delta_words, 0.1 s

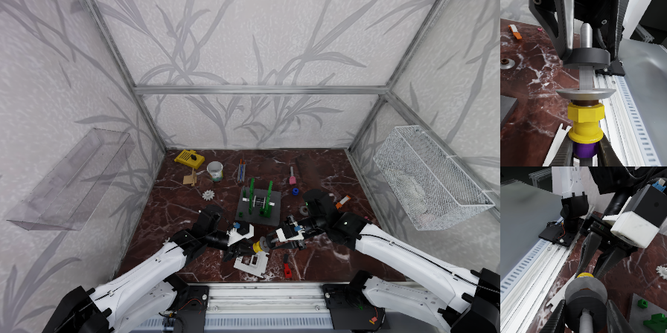R 75 588 182, -89 41 -21, -30 -18 93, 39. L 9 646 174, 91 38 -13, -4 -22 -97, 22. Camera 800, 0 77 64, 100 0 0

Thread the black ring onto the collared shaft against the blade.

R left 9 down 4 away 3 tipaway 3 ccw 3 tipright 1 close 11 L right 1 up 3 away 3 tipaway 1 ccw 1 close 11
